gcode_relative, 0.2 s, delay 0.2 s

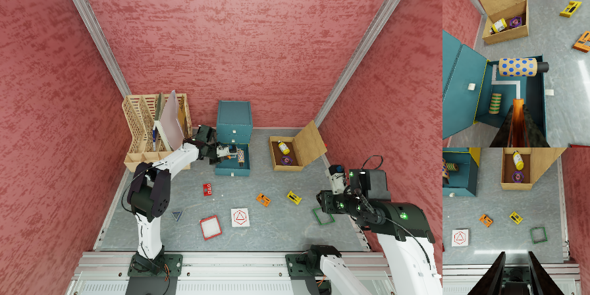R 179 -310 234, 50 0 -86, 0 -100 1, 34. L 435 27 123, 26 -66 -70, -95 -3 -32, 16. Camera -47 59 799, 63 -1 -78, 0 -100 1

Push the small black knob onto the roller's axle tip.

T1 G91 G1 X0.0 Y0.0 Z0.0 A0.0 B0.0 C0.0 S35.0
T2 G91 G1 X3.9 Y-2.7 Z0.2 A0.2 B-1.0 C-0.8 S0.0
